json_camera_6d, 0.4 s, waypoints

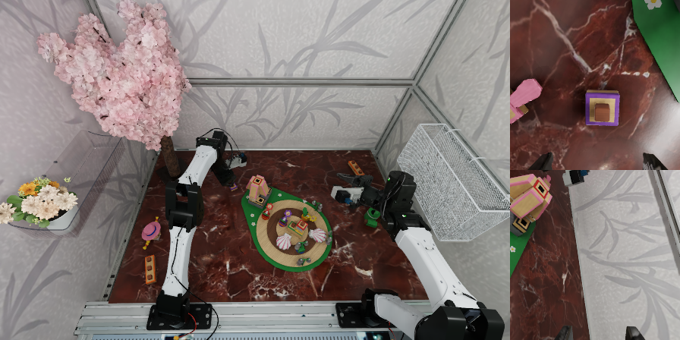R 274 36 774, -62 -39 68, 16 -91 -37, 36. L -119 42 1022, 19 52 83, 52 66 -53, 58. Camera 882, 0 -64 -77
{"right": {"position": [0.274, 0.036, 0.774], "rotation": [-0.765, 0.119, -0.633, 0.164, -0.914, -0.371], "gripper": 0.036}, "left": {"position": [-0.119, 0.042, 1.022], "rotation": [0.830, -0.540, 0.142, 0.523, 0.664, -0.534], "gripper": 0.058}}

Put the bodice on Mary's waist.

{"right": {"position": [0.274, 0.036, 0.774], "rotation": [-0.765, 0.120, -0.632, 0.163, -0.914, -0.372], "gripper": 0.036}, "left": {"position": [-0.115, 0.045, 1.027], "rotation": [0.832, -0.540, 0.124, 0.510, 0.658, -0.554], "gripper": 0.058}}
